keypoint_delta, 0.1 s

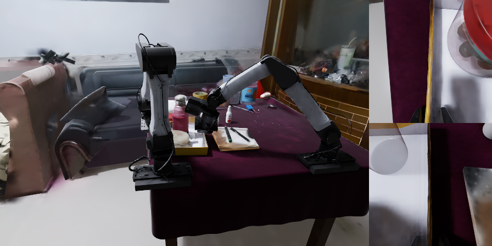R 92 438 892, -7 79 62, 100 7 1, 20. L -139 436 895, 4 79 61, 100 -7 3, 20. Camera 458, 0 40 92, 100 0 0

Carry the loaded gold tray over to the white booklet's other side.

R500501499504502498495501499 L499500501495500500504499500
